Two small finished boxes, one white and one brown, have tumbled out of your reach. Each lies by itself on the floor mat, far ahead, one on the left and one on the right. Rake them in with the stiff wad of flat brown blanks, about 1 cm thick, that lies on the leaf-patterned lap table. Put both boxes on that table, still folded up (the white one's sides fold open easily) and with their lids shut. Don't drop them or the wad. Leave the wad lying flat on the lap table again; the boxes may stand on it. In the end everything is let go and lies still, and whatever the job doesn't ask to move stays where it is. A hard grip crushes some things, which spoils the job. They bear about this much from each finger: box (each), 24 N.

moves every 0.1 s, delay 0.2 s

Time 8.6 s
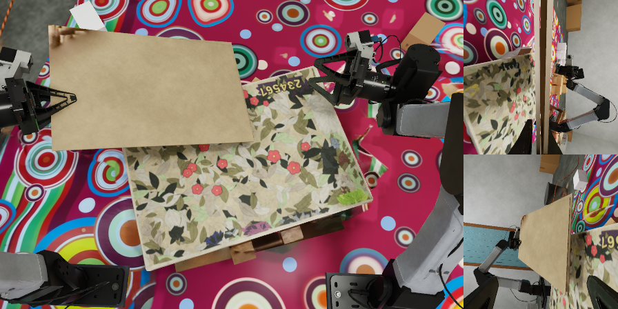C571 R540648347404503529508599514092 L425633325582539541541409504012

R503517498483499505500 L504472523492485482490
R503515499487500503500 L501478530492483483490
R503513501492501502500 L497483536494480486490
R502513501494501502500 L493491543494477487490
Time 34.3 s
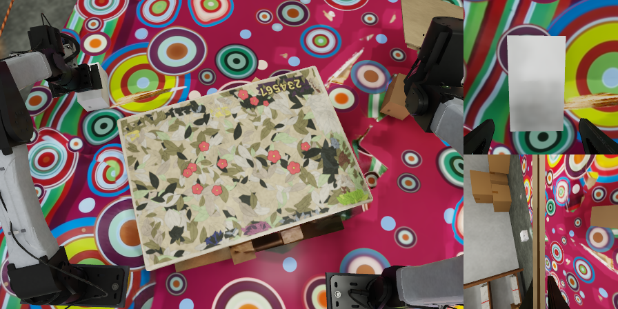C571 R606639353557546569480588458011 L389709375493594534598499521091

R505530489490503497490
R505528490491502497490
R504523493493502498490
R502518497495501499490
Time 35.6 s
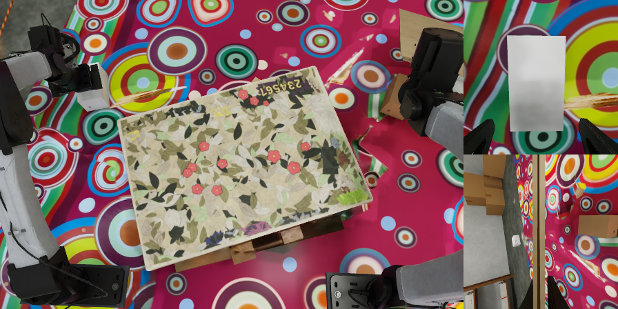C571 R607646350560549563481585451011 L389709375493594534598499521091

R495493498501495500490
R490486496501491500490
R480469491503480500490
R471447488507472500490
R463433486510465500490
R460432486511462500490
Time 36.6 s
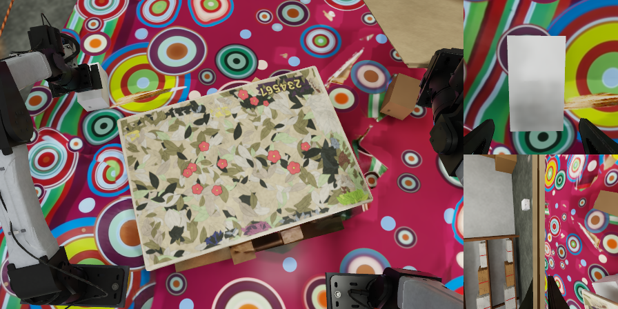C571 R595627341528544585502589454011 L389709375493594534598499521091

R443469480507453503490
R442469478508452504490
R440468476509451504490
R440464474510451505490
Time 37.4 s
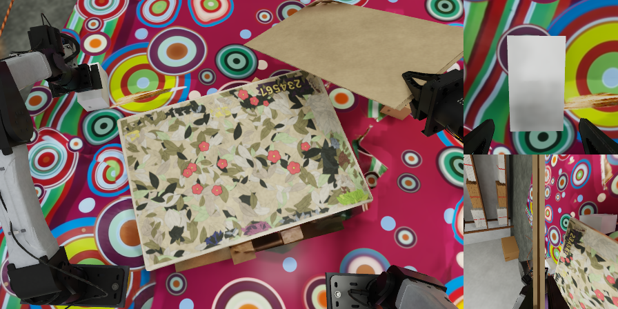C571 R573623328461546580526588461011 L389709375493594534598499521091

R447469472514451509490
R450471472515453510490
R453470474517456511490
R454469477519457513490
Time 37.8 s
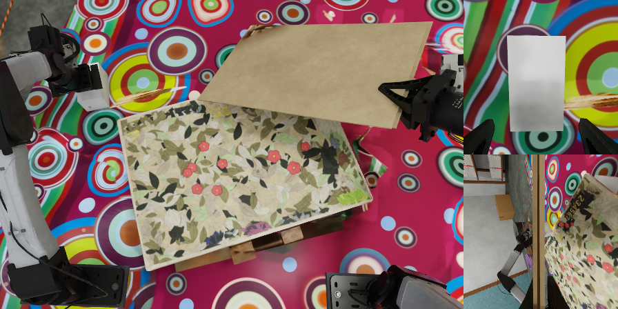C571 R561623321433547557536588470011 L389709375493594534598499521091

R456470480520460515490
R459471484520464517490
R464475489520469519490
R467479493519474521490
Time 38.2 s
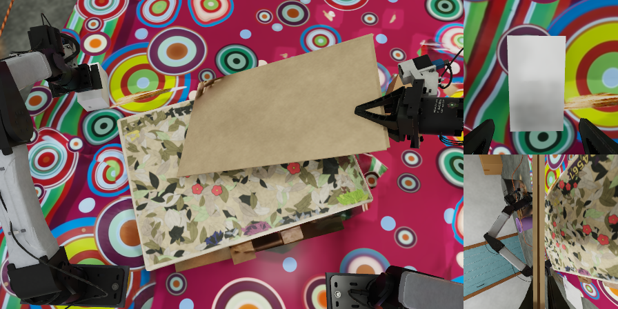C571 R551627312417549525545587481011 L389709375493594534598499521091

R473490499517482521490
R477498504515489521490
R482506506510496521490
R484516504504500521490
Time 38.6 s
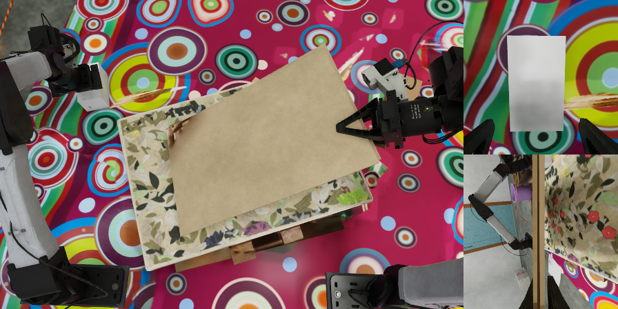C571 R545632307412547502547588502011 L389709375493594534598499521091

R485521501499503520490
R487525499496503518490
R489525498496502514490
R491525497497501511490
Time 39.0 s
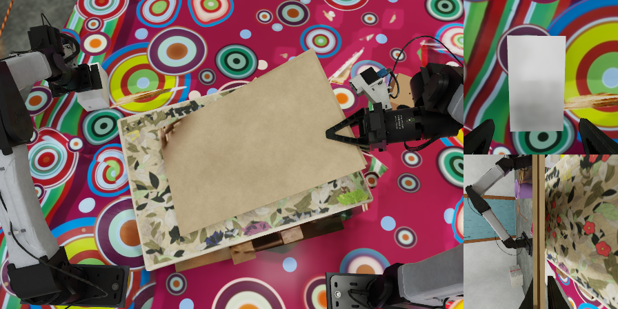C571 R543643308408540502540591511011 L389709375493594534598499521091

R493519496498501508490
R494514496499500506490
R495507496499499504490
R496504496499499503490
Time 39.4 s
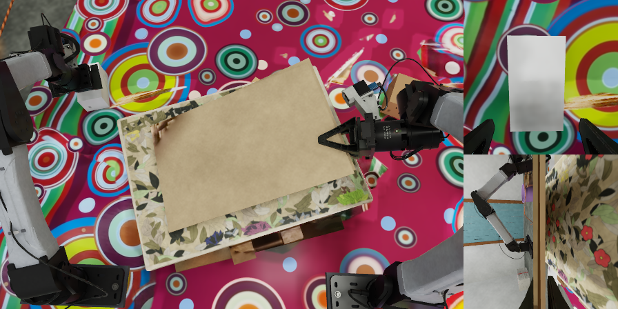C571 R541651309405532504532594508011 L389709375493594534598499521091

R496502496500498503490
R496502495500498503490
R496502496
R496502496
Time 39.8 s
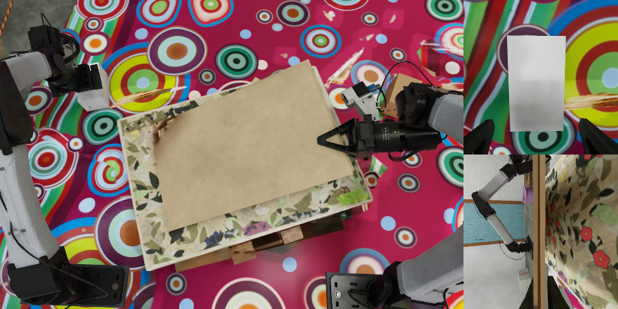C571 R541652309405531505531595508011 L389709375493594534598499521091

R496501496
R497500496
R497500497
R498500498
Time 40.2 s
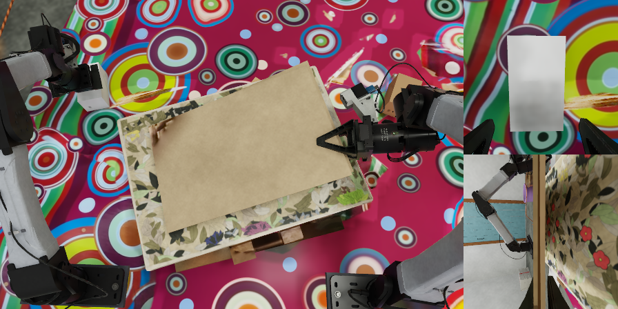C571 R541652309405530504530595508011 L389709375493594534598499521091

hold
hold
hold
hold
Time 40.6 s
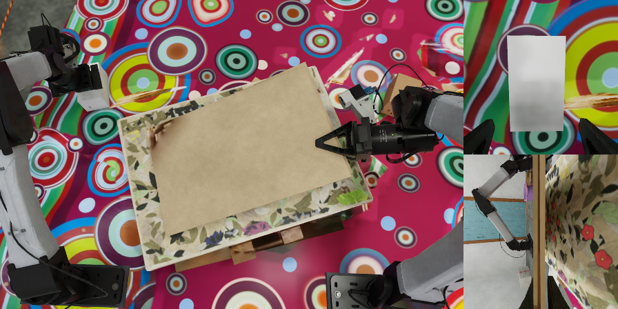C571 R540653308404529503529595508011 L389709375493594534598499521091

R500504500500501498506
R501509500500501495500
R502519500502500489514
R503525501503500484512
R503527499500502482524
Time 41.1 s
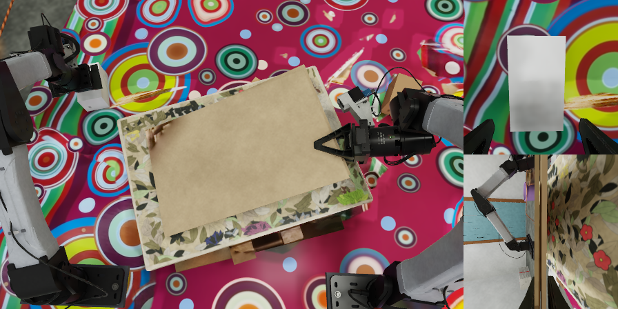C571 R540655308405531503531594511014 L389709375493594534598499521091

R503523500498504483517
R504519501497506485525
R504516502497507486518
R508509504496507490510
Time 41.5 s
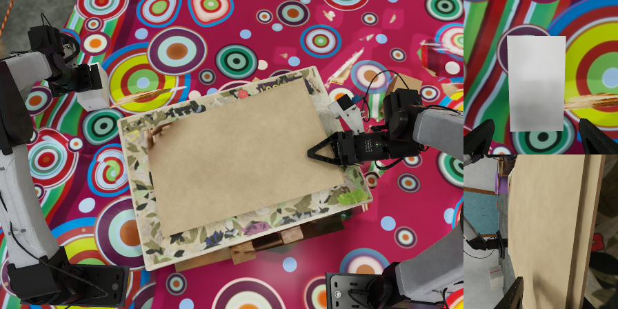C571 R541668307414551503551583522045 L389709375493594534598499521091

R511503506496508494500
R517496509497507498500
R524495511497507499500
R532493515498506499500
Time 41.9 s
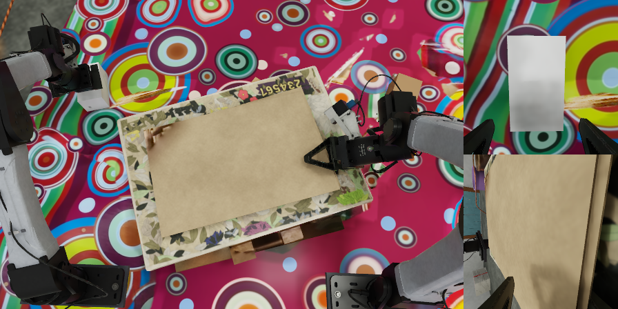C571 R542674307421561503560577522059 L389709375493594534598499521091

R535492520500506500500
R536488524501505499500
R537485527501505498500
R542493536501506493505
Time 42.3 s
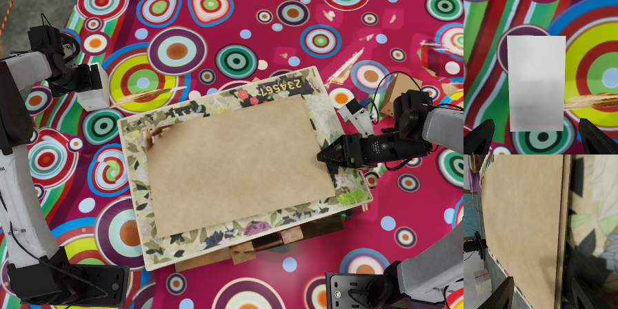C571 R551674308422563503562576518059 L389709375493594534598499521091

R546504543501508488505
R551520549498511483507
R555530551496515479505
R559536553495519477507
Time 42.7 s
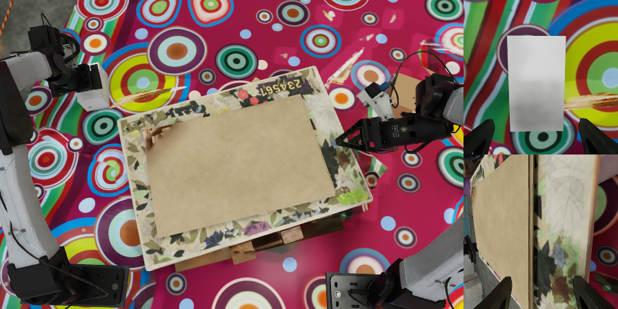C571 R563674318429570506569569520065 L389709375493594534598499521091

R562536553495523476505
R566534553495526477507
R569533552496528477505
R572531551498530477507
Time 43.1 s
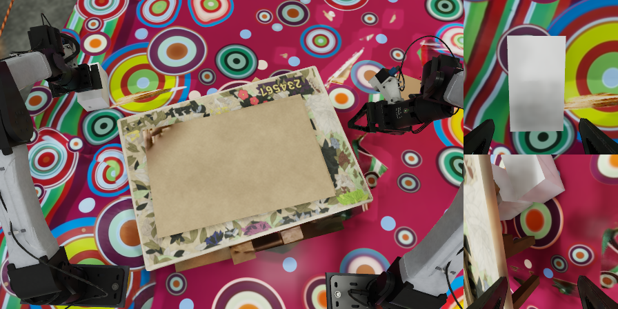C571 R578687334449585513586549515074 L389709375493594534598499521091

R574529550500532477505
R576527548502534478508
R578525546503536478506
R573520538504535481506
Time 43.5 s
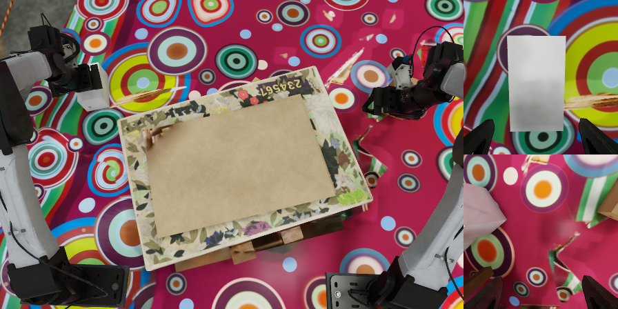C571 R597699351476594523597524499083 L389709375493594534598499521091

R568516532505534483500
R554508522505529488500
R543503516505525492500
R530498510505520497500
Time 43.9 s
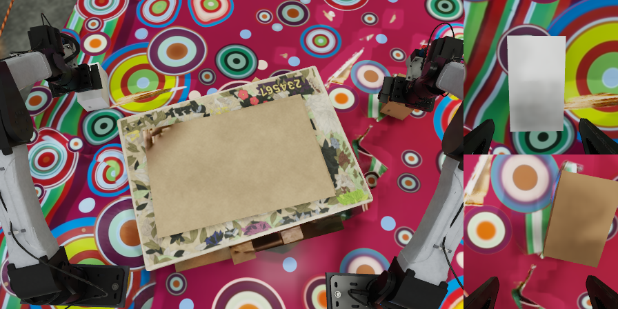C571 R615708363503595530598503478090 L389709375493594534598499521091

R523495509505516499500
R518494506504513501500
R516494507505512502500
R515495506505512502500
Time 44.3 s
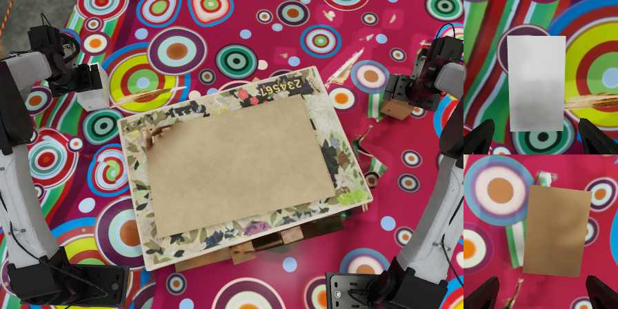C571 R620709365512595530595497470090 L389709375493594534598499521091

R515495506504512502500
R513496504503510502500
R507498502502508502500
R501500500501505502500
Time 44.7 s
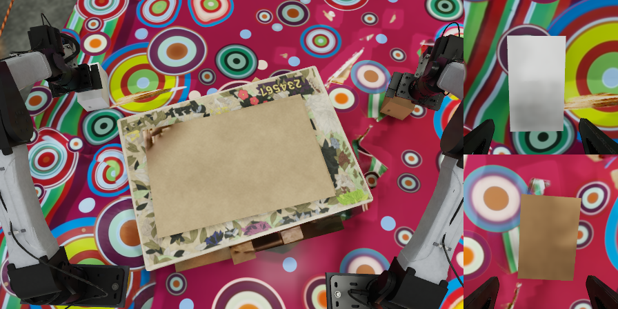C571 R623708366514594532594498465090 L389709375493594534598499521091

R498501500500503502500
R498501500
hold
hold
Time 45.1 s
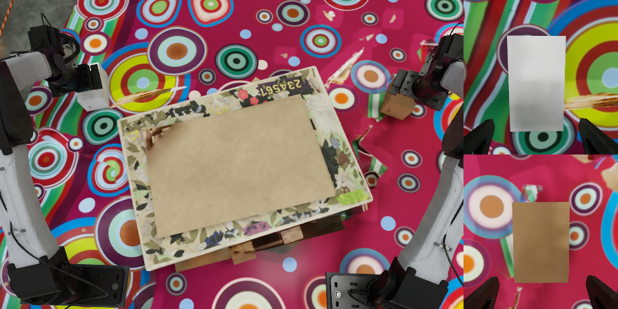C571 R624708367515593532591500460090 L389709375493594534598499521091

hold
hold
R500506503 L499506503
R502512505 L498512506
R504526510 L495526513
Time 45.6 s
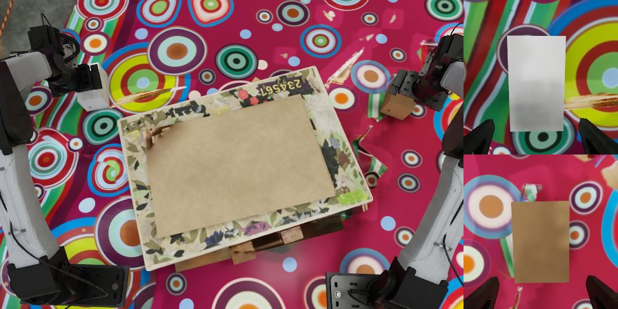C571 R624708367515594532591500459090 L389709375493594534598499521091

R506536514 L493536517
R507540514500499500500 L493541516500499500500
R506538511 L493540513
R505525508500499499495 L495528509500499500495
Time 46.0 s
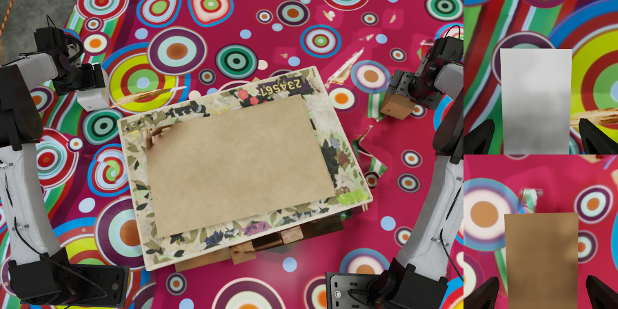C571 R626717371515593533591500459090 L388717381493593535598499521091

R505513507501499499495 L496516506500500500495
R504502505501499499495 L497505504500500500495
R503498504501500499495 L497500503500500500495
R502498501500500499495 L498500500500500500495
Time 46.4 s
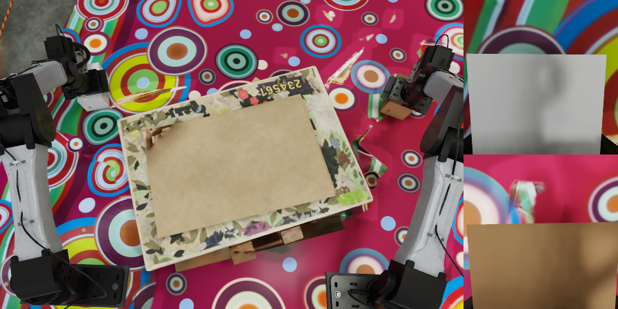C571 R627727373514594532591500459085 L387726383493593535598499522086

R502500500500499500495 L499503498499500500495
R502501499500499500495 L499503497498500500495
R502501499500499500495 L499503497499500500495
R501501499500500500495 L499503498499500500495
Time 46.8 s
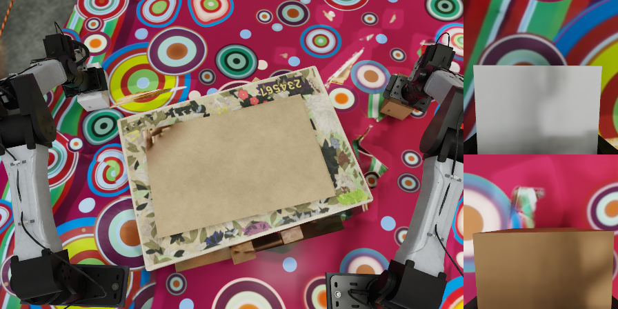C571 R627726374515593533591500459078 L386726384493593536598499522079

R501501499500499500495 L499502498499500500495
R501501499500500500495 L500502499499500500495
R501501499500500500495 L500501499500500500495
R501501499500499500495 L500501499500500500495
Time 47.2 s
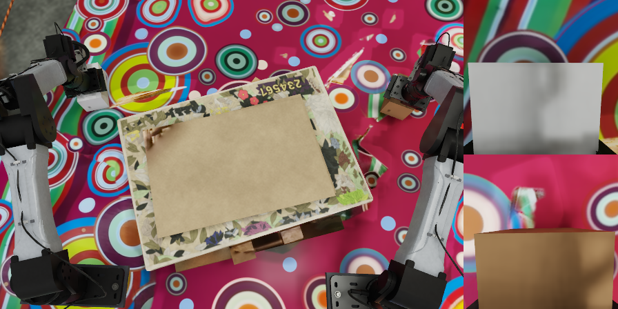C571 R627726374515593533591500459073 L386726384493593535598499522073

R501501499500500500495 L500501499500500500495
R501496499499500500508 L500497499500500500508
R500491499 L500492499
R499474499 L501476499
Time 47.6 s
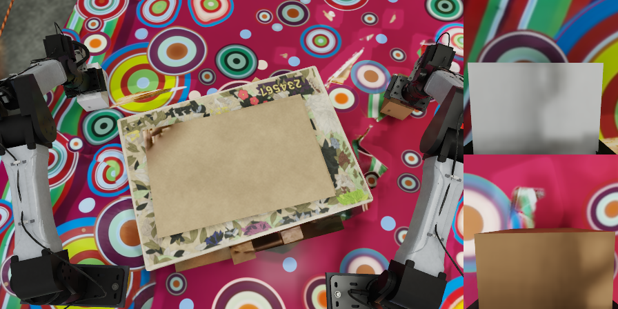C571 R627726374515593533591500459072 L386726384493593535598499522073

R497457498500499500500 L501460498
R492434496501498499500 L504438497
R488414500503496498500 L505417502503501501500
R479400501505494498500 L510400504507503501500
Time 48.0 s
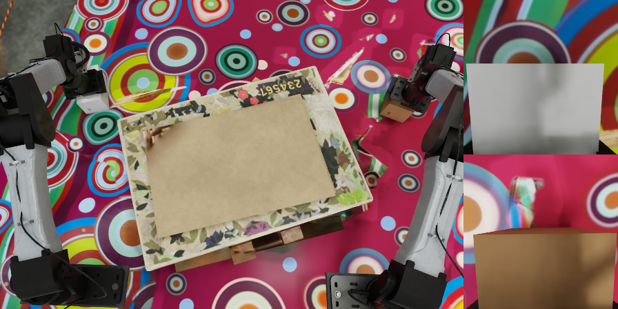C571 R626724371513595529591500460072 L387725381494595531598499522073

R471398498506493498500 L516395502508505501500
R458408489505490499500 L526403490506507501500
R446420483504488499500 L535414482505509501500
R437430477502486500500 L546426473503512501500
